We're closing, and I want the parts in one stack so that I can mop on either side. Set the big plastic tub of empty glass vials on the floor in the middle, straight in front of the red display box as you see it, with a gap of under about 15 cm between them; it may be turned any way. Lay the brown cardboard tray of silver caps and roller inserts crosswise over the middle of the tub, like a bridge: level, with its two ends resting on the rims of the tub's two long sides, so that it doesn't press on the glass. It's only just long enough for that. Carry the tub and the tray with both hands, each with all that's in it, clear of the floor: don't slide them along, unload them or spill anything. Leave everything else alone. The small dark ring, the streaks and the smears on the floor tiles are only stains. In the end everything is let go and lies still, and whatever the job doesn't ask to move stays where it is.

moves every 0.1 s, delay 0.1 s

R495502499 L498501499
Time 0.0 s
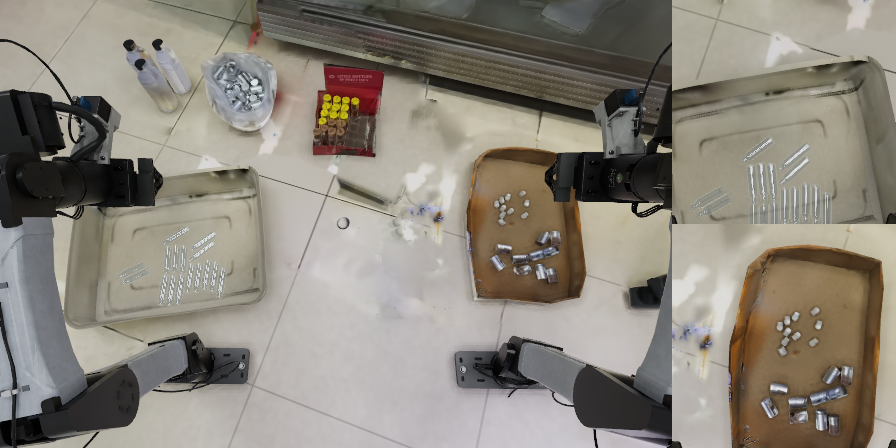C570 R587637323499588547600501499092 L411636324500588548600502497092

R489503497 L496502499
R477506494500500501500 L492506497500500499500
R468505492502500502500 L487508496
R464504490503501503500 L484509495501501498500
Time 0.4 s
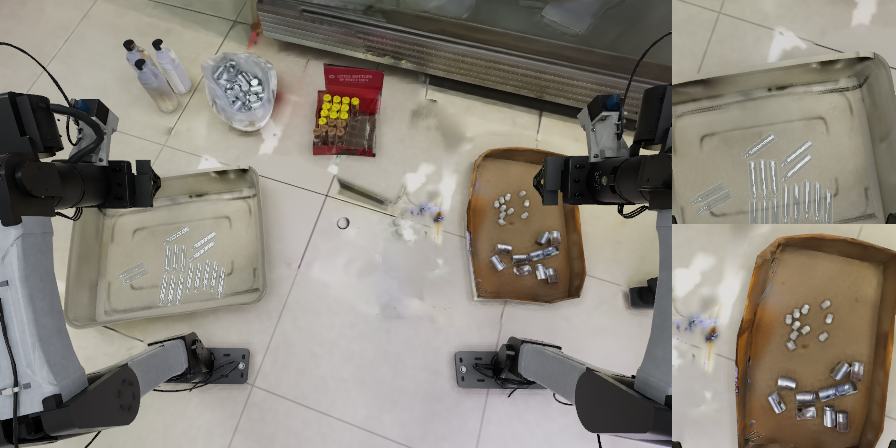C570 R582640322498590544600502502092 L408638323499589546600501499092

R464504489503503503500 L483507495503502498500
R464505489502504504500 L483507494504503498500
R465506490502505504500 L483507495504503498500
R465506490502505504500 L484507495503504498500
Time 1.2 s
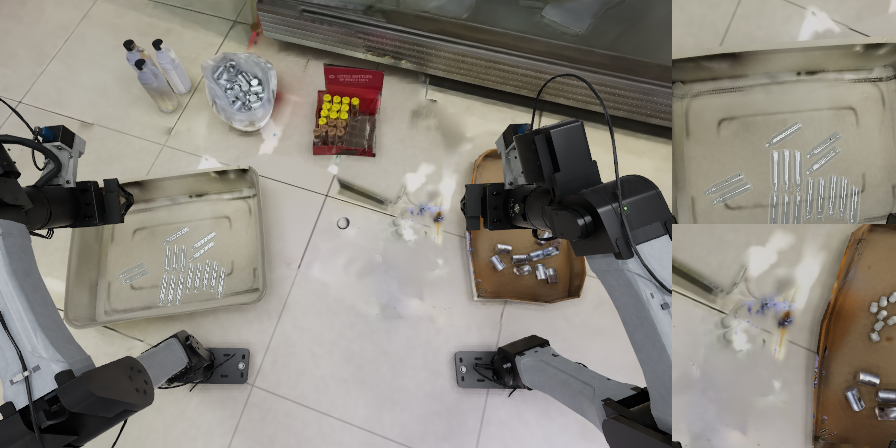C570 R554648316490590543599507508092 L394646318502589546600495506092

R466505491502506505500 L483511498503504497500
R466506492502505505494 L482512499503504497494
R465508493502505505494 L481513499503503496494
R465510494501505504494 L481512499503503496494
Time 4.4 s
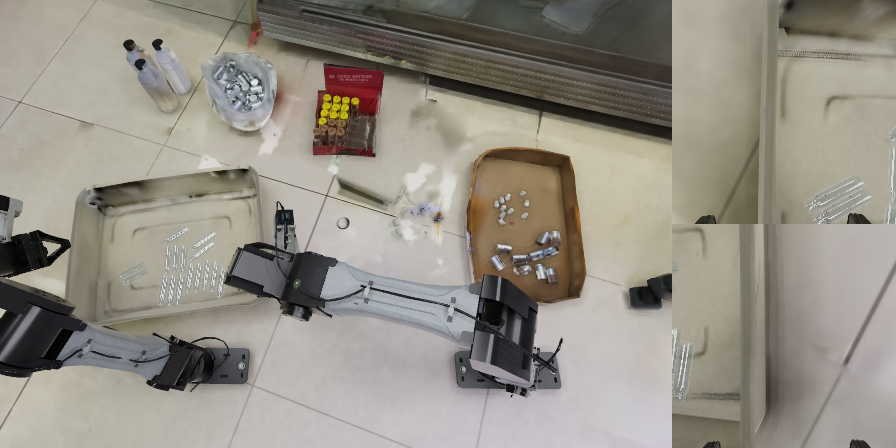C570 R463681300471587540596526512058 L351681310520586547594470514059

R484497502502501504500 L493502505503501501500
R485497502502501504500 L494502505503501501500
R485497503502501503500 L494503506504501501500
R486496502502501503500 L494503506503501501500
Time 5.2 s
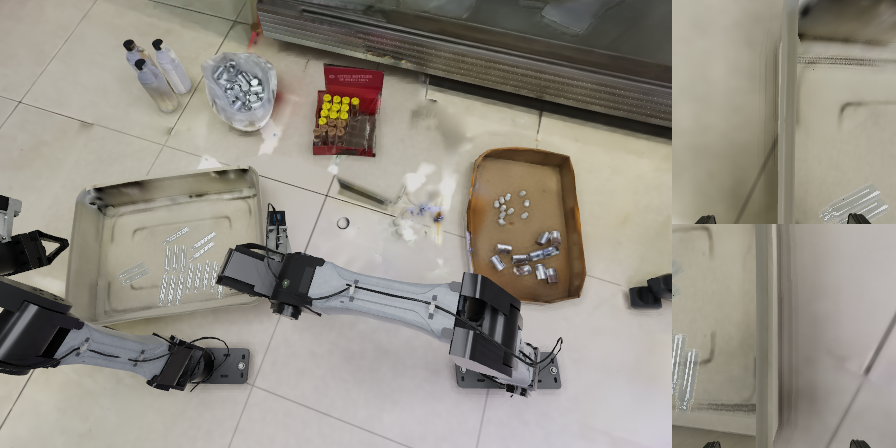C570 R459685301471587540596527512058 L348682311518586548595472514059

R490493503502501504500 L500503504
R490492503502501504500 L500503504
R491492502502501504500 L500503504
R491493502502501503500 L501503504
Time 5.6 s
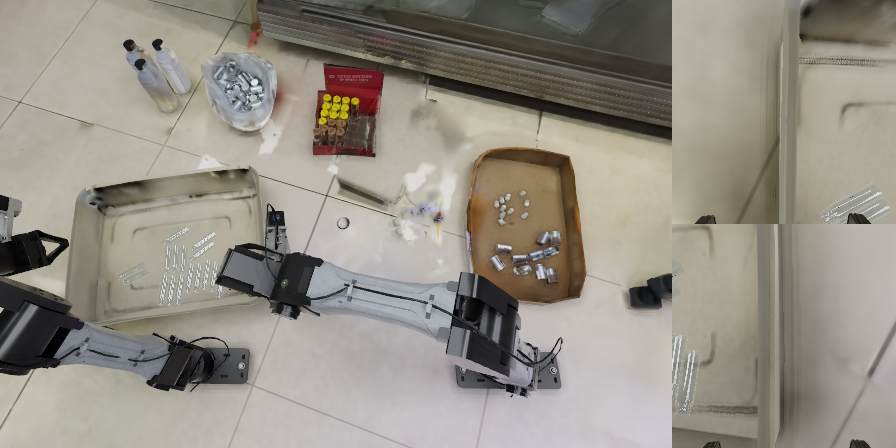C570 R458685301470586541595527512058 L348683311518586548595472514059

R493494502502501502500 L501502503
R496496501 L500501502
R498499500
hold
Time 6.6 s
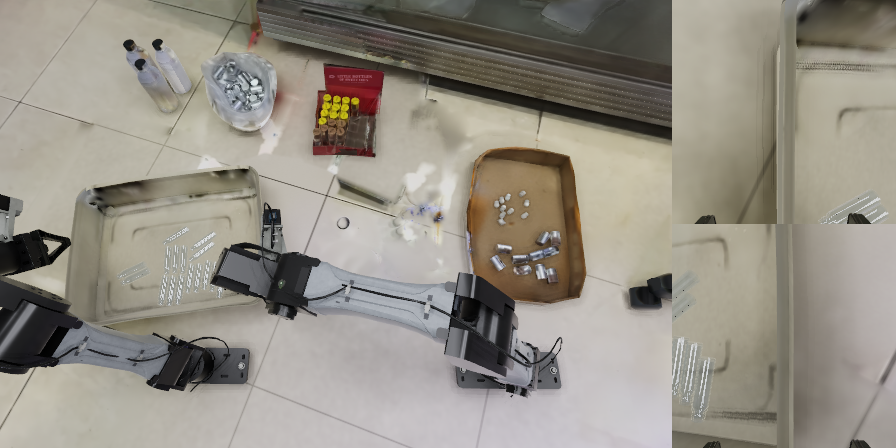C570 R456684302469585543595529511058 L348683312519584550595471513059

R494516508 L504516508
R493522512 L508522512
R493526515 L510526514499499497500
R493526516 L510527515499498496500
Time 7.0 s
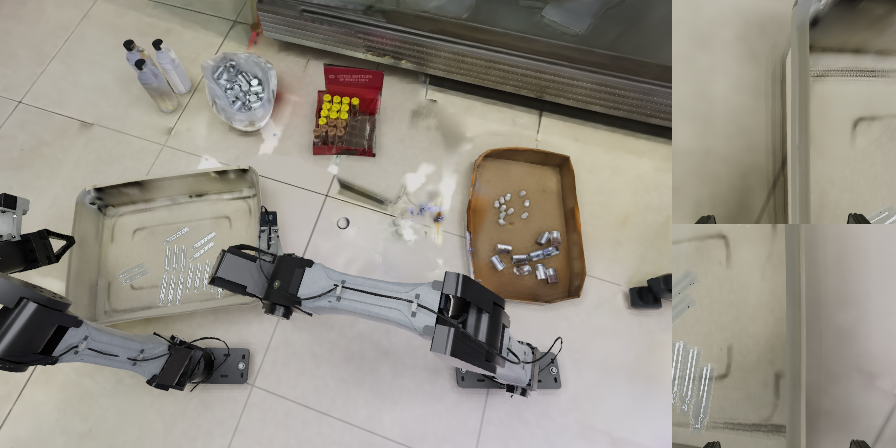C570 R453689302468584543595530512058 L348688315517584551596474511059

R495522518500500499495 L510524513498498496495
R496519518500500500495 L509521512498498496495
R498514515500499500490 L508516509498498497490
R499511513499499499492 L507513506498498497492
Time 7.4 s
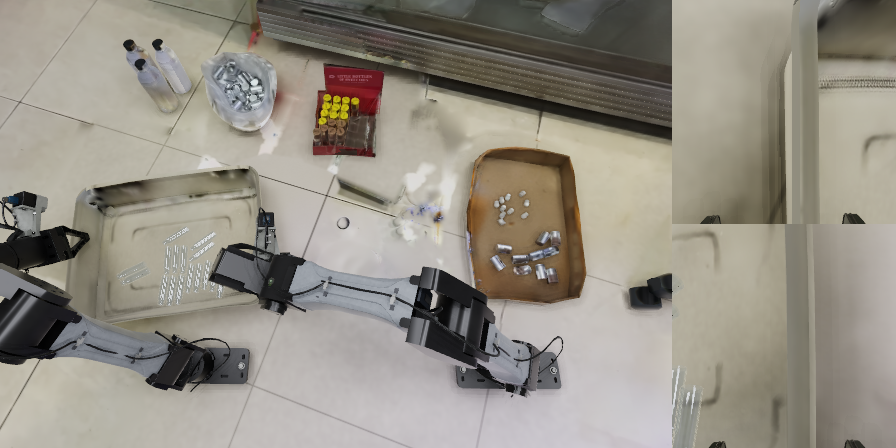C570 R450696306468584544595530511052 L350696319518584551596473511052

R502508510499499498492 L506509503498498497492
R502506509 L505506502498499498495
R503503507499499499460 L504504501499499498460
R502501507499499500460 L503503501499499498460
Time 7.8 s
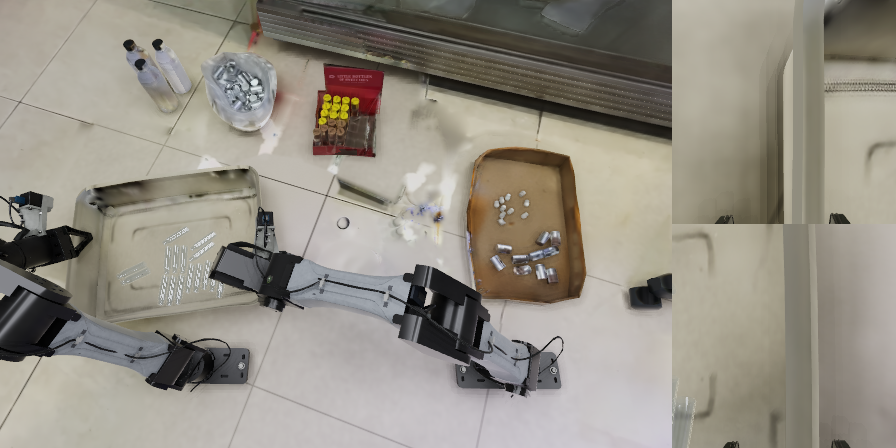C570 R450698307469584544595529511019 L351698320519584551595471512020

R503501507499499500481 L503503501499499499480
R506502507499500499494 L499504498497498500494
R506502507499500499494 L499504498497498500494
R506502507499500499494 L499504498497498500494
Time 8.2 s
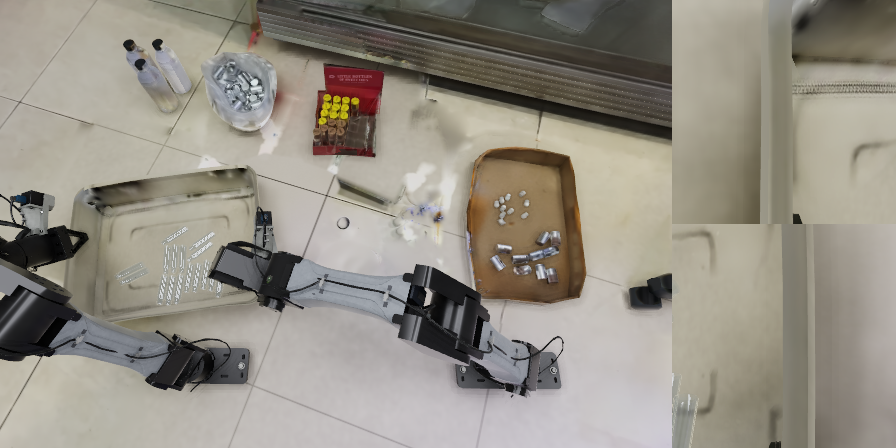C570 R449698307467584544594530512006 L352697321520583552595470511006

R505498507 L499500499497498500494
R505495506 L499497500497498500494
R505483508 L499485503497499500494
R504472510 L499474506497499500494
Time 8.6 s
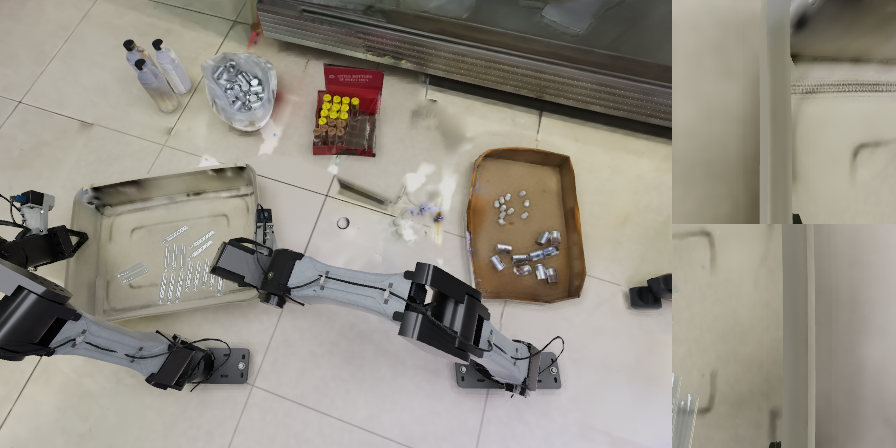C570 R449698308467584543594530513006 L352697321520583552595470511006

R502462511 L497463508
R503458512502502500495 L496455510
R503463512504502501495 L496458509502499503494
R502469511505502501495 L495463508503498503494
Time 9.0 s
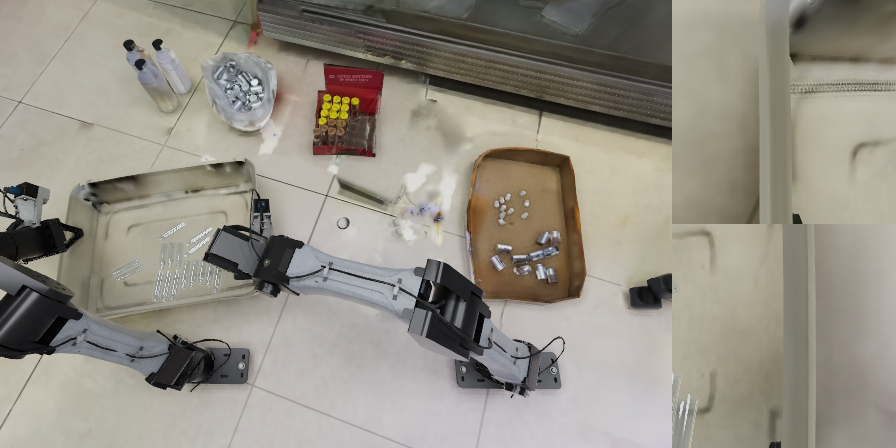C570 R450689309468587539595529512006 L352691322522585547594468512006

R503478510505502501495 L496471506503498504494
R503481509504502501495 L496474505503498504494
R502484509505502501495 L496476504503498504494
R502484509505502501495 L496476504503498504494
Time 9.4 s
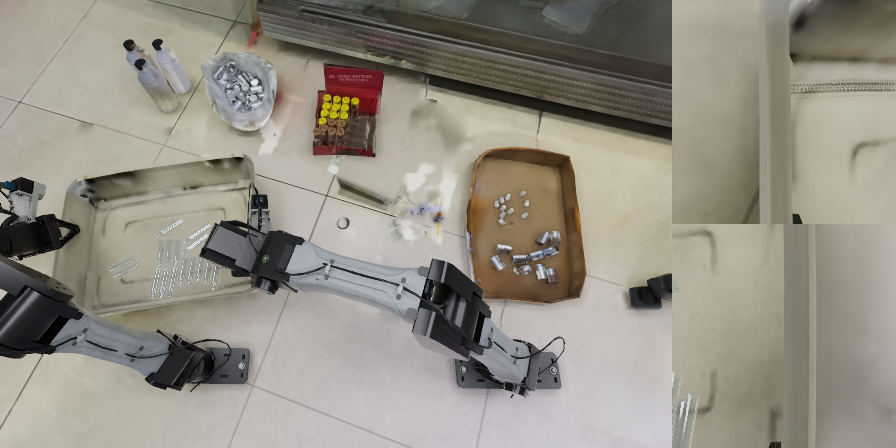C570 R450687309468587539595529512006 L352689322523585547594468512006

R502484509505502501495 L495476504503498504494
R502484509505502501495 L495476504503498504494
R503486508504502501495 L496479504503498504494
R504489507504502500495 L497484503503498503494
R504492505503502500495 L499490502
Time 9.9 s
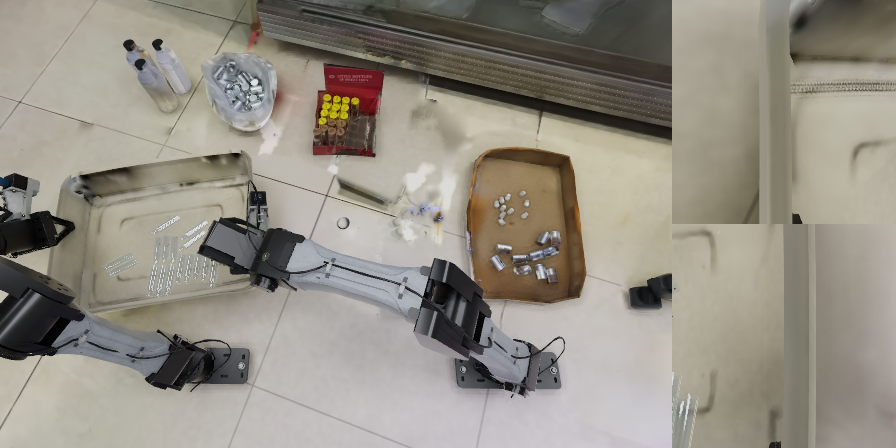C570 R449685311467586540595530513006 L351685323520585549595470513006

R504494504 L500494501
R504494503 L500497501
R503495502
R503496501
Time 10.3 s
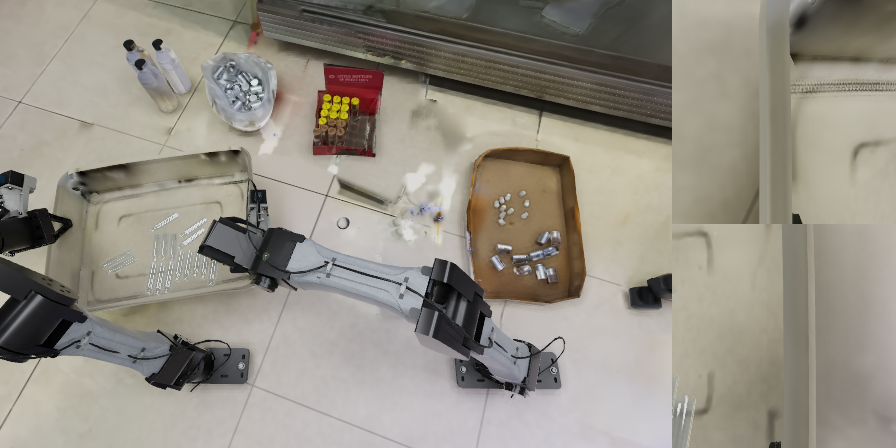C570 R449684311468585542595529513006 L352683323520585550595471512006

R502498501
L498502499
L498502499
L499502499
R505499500 L503502499
R509500500 L507502500
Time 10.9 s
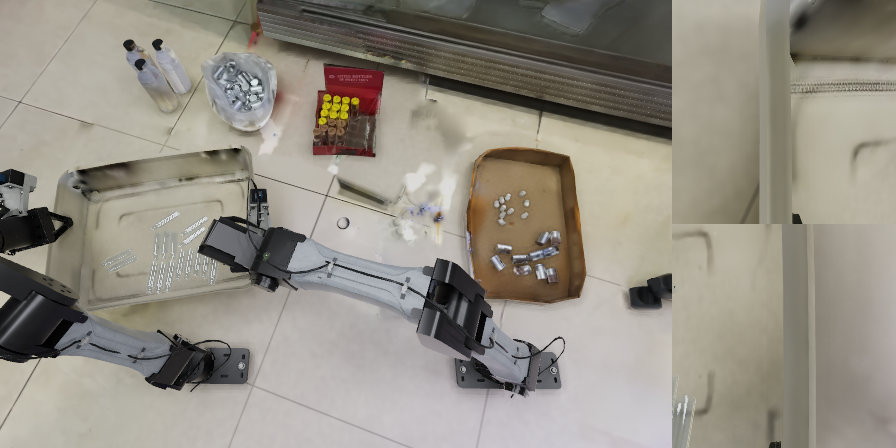C570 R450684312468585542595529513006 L352683324520584550595470512006

R520500500 L518502501499500500494
R530501500499501499495 L528505501
R537503500499502499495 L536508502499500498494
R539504500 L538509503499501499494
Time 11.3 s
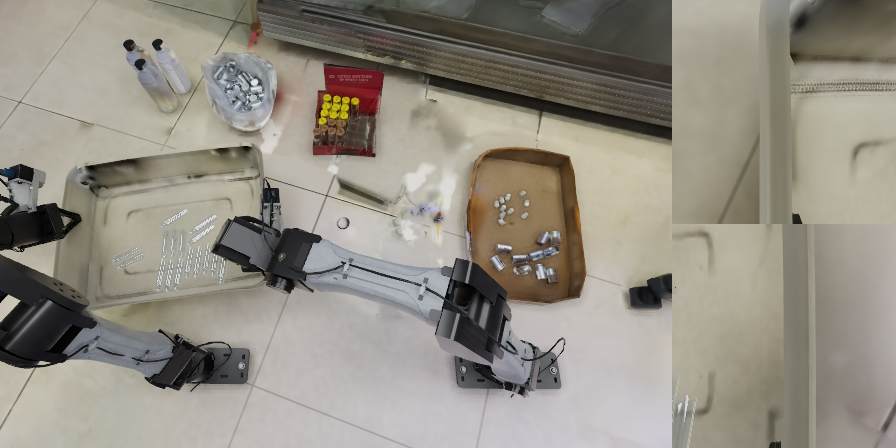C570 R457682312468584544595530512006 L359681325520584551595471510006

R540505499 L539509502
R541505499498502499495 L539510502498501499494
R540506499 L539510502
R539507499498502499495 L538511502498501499494
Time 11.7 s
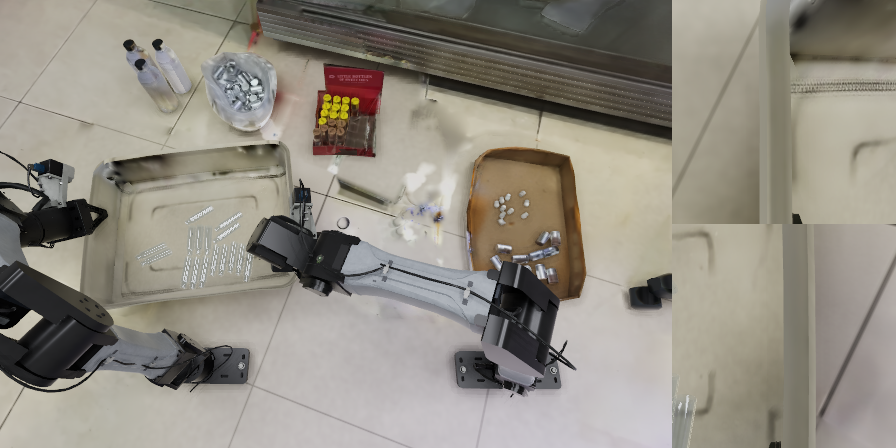C570 R472681311469583546595530510006 L375680328522583551595470507006

R539508499498502499495 L538512502
R539509498498502499495 L538513502497501499494
R539509498497502499495 L538513502497501499494
R539509498497502499495 L538513502497501499494
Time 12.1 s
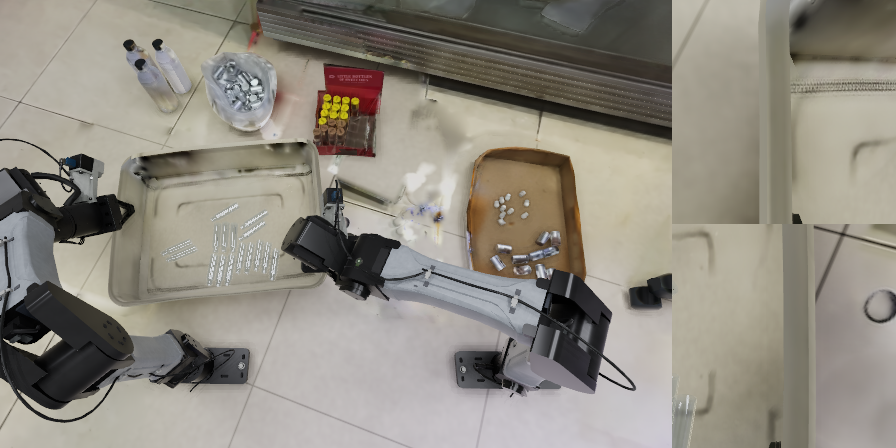C570 R486680311470583547595530508006 L389679330524583551595470504006

R538509498497502499495 L538514501497501499494
R538510498497502499495 L538514502497501499494
R538511498497502499495 L538514502497501500494
R538511498497502499495 L538514502497501500494
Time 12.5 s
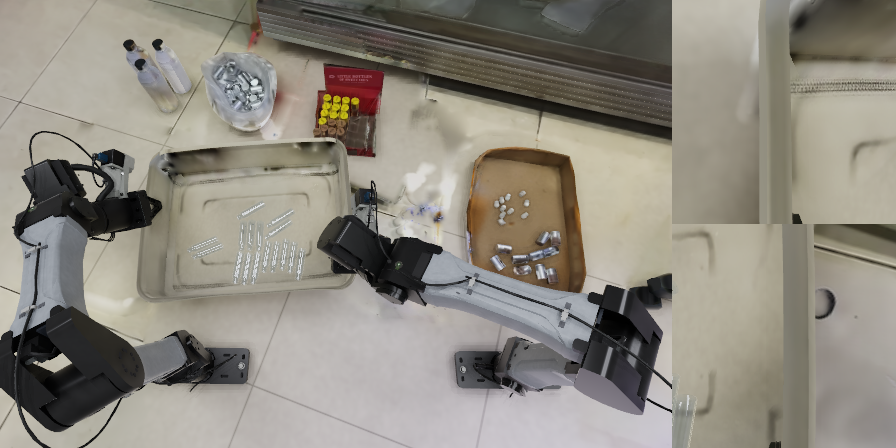C570 R500680310472583548595529505006 L404679332525582551595469502006

R538511498497502499495 L537514501497501500494
R537511498497502500495 L537514501497501500494
R537511498497502500495 L537514501496501500494
R537511498497502499495 L537514501496500500494
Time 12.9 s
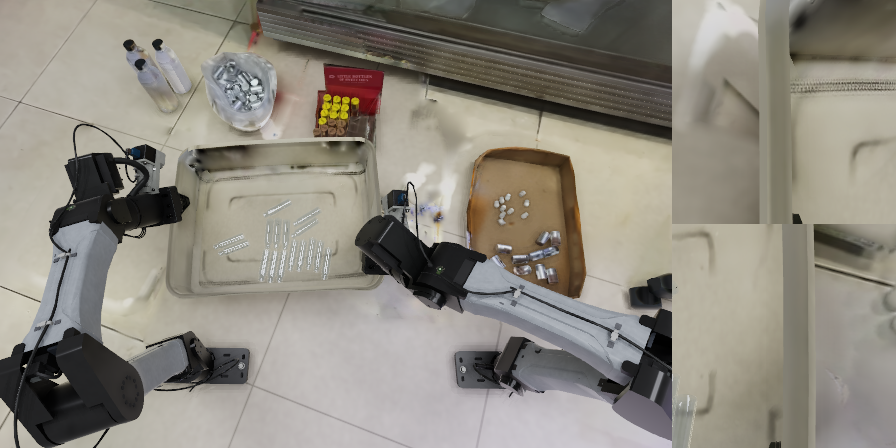C570 R512680310473583549595530503006 L416679333527582551595469499006

R537510499497502499495 L537515501496500500494
R537510499497502499495 L537516500496500500494
R537512499497501499495 L537517500496500500494
R537512499497501499495 L536518499496500500494
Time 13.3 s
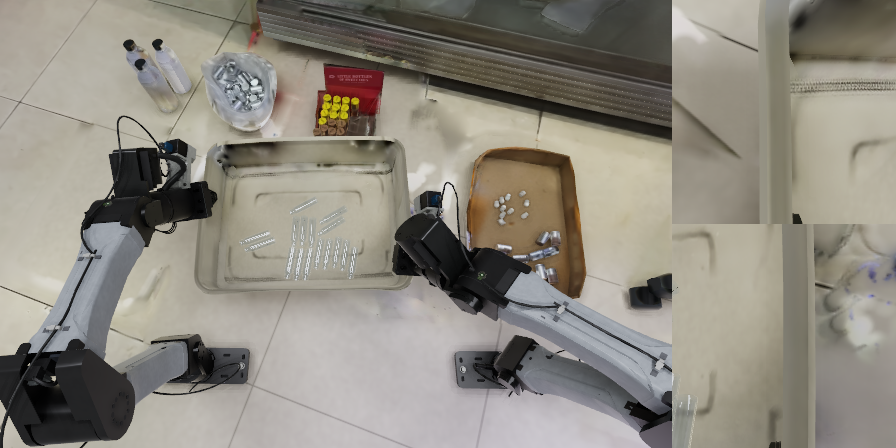C570 R527680309474582551595530501006 L432678336528582551595469496006

R535517499496501498495 L535523499496500500494
R534522498496501498495 L534528499495500500494
R528530498495501499495 L528537498495500500494
R522536498495501499495 L522543497494500501494
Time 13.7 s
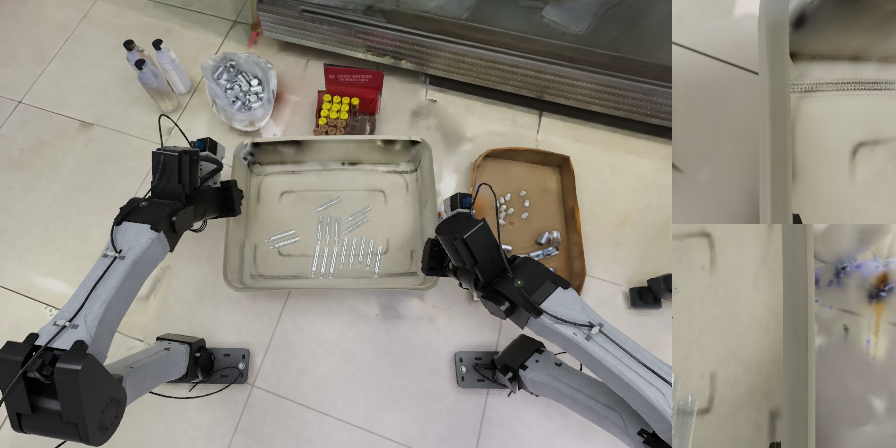C570 R538682309474581552595530500006 L443680337529581551595469495006

R512530499495500499495 L510537495494499501494
R506529498495500499495 L505535494494499501494
R503528500496500498495 L502535495496499501494
R502525499496500498495 L501532494496499501494
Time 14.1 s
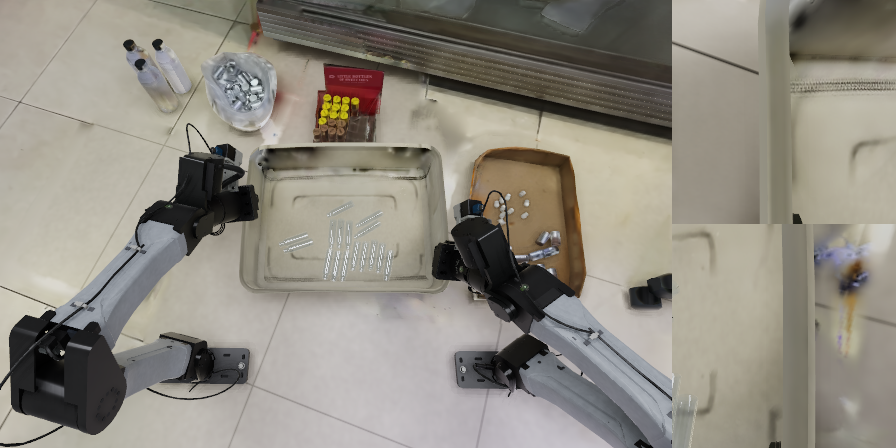C570 R543689310475581552595530499006 L448687338529581551595469494006

R501525497495500498495 L499532492495499501494
R499524498495500499495 L498531493495499501494
R499522498495500499495 L498529493495499501494
R499522498495500499495 L497529493495499501494
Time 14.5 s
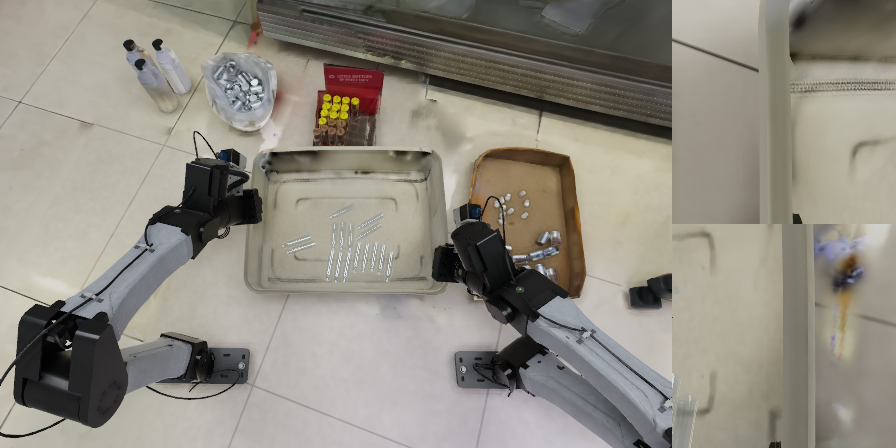C570 R543693310475581552595530499006 L449691338530581551595469494006

R498521498495500499495 L497528493495499501494
R498522498495500499495 L497528492495499501494
R498520497495500499495 L497526492495499501494
R498520497495500499495 L497526492495499501494
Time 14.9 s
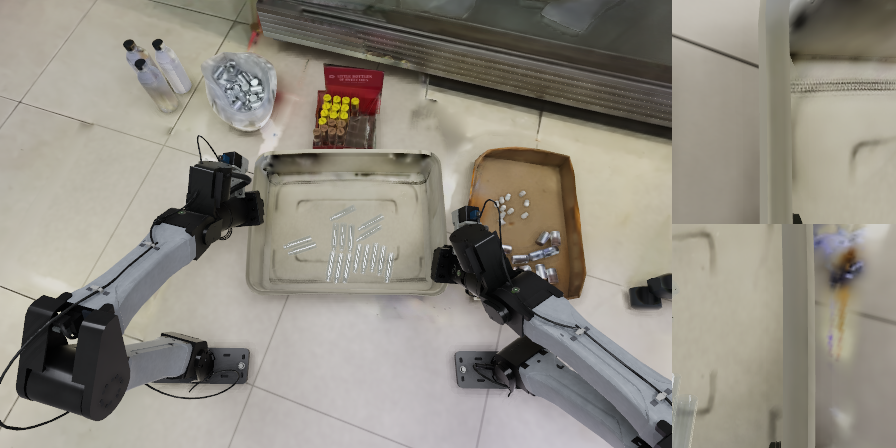C570 R543696310475581553595530499006 L449694338529581551595469494006

R498520497495500499495 L497527492495499501494
R498519497495500499495 L497526492495499501494
R498516496495499499495 L497523491495499501494
R498515496495499499495 L497522491495499501494
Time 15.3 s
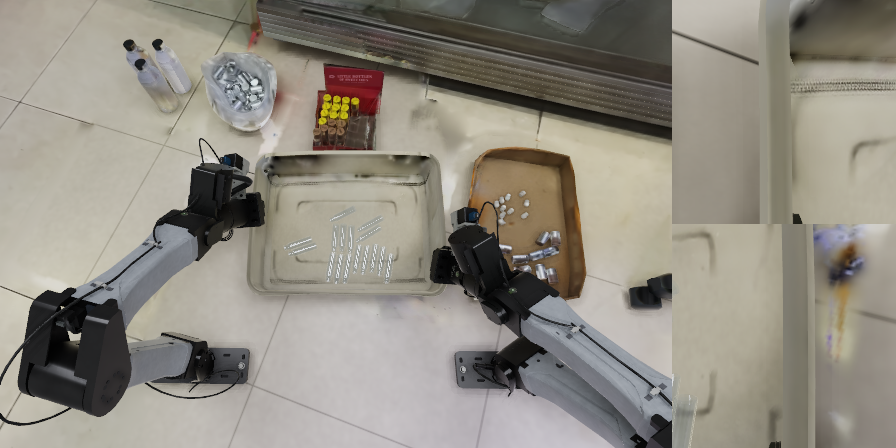C570 R543697310475581553595530499006 L449695338529581551595469494006

R498515496495499499495 L497522491495499501494
R498515496495499499495 L497522491495499501494
R498515496495499499495 L497522491495499501494
R498513495495499499495 L497521491495499501494
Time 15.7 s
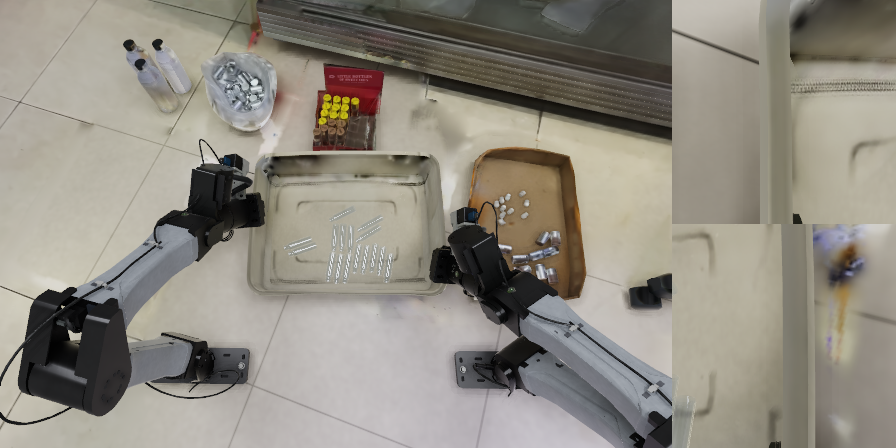C570 R543698310475581553595530499006 L449696338529580552595469494007

R499511494495499499494 L498518491495500501494
R499510494496499499494 L498517490495500501494
R499509493496499500495 L498516490495500501494
R499509493496499500495 L498516490495501501494
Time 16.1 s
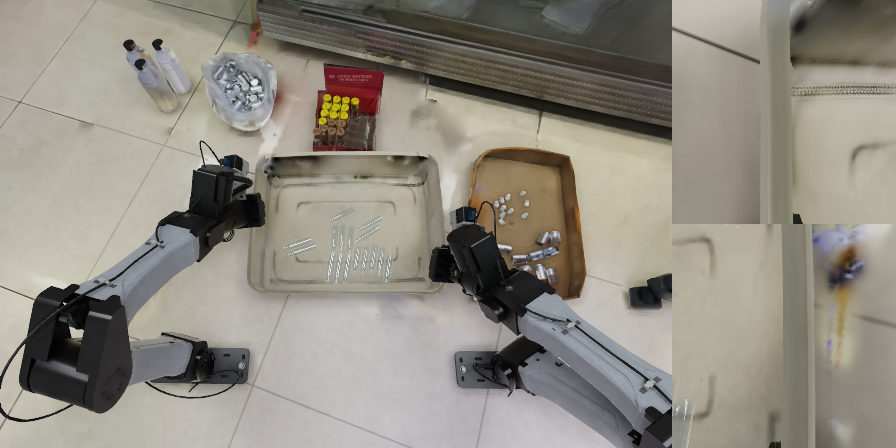C570 R543698311476581553596529499006 L449697339529580552595469495007

R499510493495499499495 L498515490495501501494
R499510492495499499495 L499514490495501501494
R499510493495499499495 L499514490495501501494
R499509493495499499495 L499514491495501501494
R499509493495499499495 L499514491495501501494
R499508493496499500495 L499512491496501501494
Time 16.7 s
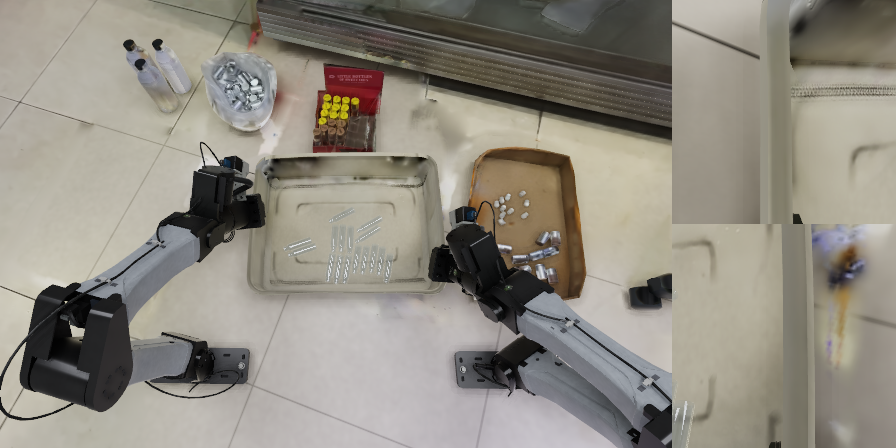C570 R543699311476581553596529499006 L449698338528581552595469496007

R499508493496499499495 L499511491496501501494
R499509492496499499495 L499511491496501501494
R500504496498499500534 L500502497499501500533
R500500499500500500534 L501494502501501500533
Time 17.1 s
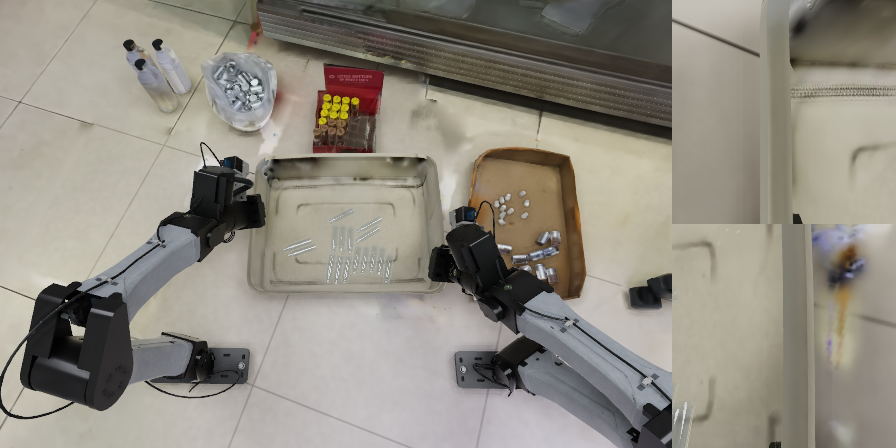C570 R544699311477582553596529498017 L449698338529581551595468497017

R499496497500499501524 L499489500502501501523
R494491495500497502500 L496484498503502502500
R494484490499496504505 L492472492504502503506
R493477487500495504500 L489462487505502503506
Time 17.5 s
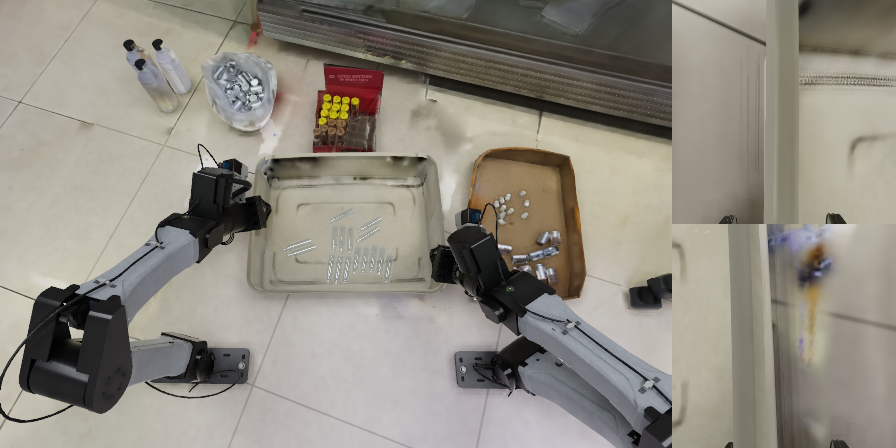C570 R547700310482583553597525494042 L448698336530582549594466499041

R492468486501494506505 L489456486506503504506
R491462487502494506500 L489453487507503504500
R490458489503494507500 L496454489508505504500
R489457489503494507500 L502455490509506504500
